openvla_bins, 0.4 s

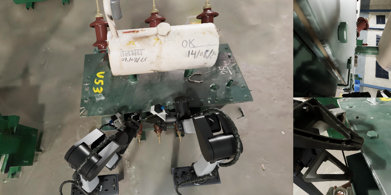R 7 108 822, -96 8 28, 10 -82 56, 15. L -35 94 823, 46 -70 54, 10 -57 -82, 71. Camera 803, -1 -38 -92

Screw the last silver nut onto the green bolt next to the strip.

117 125 130 131 136 131 28 128 128 128 128 127 129 196
